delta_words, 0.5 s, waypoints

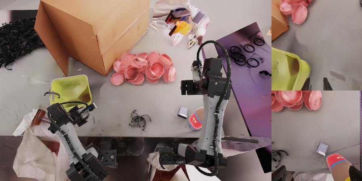R 252 655 374, -3 88 48, 100 1 4, 93. L -286 815 327, 34 68 65, 53 43 -73, 19. Camera 974, -2 88 48, 100 2 0

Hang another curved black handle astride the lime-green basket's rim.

R right 0 L right 197 down 27 near 58 tipnear 15 cw 5 tipleft 14 close 1
